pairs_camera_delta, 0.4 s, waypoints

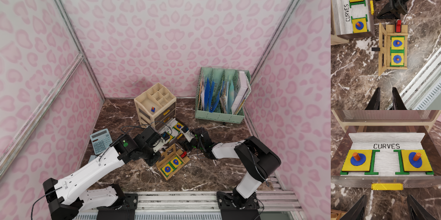R 112 185 926, -59 -6 80, 68 -56 46, 65. L -45 215 699, 33 38 87, 64 58 -50, 20. Camera 887, -1 -64 -77

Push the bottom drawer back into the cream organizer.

R: position x=-53 y=-43 z=+26 rotation rx=+7.9 ry=-5.8 rz=+5.0 grip=+1 | L: position x=+0 y=+0 z=+0 rotation rx=-0.1 ry=+0.0 rz=+0.0 grip=+1
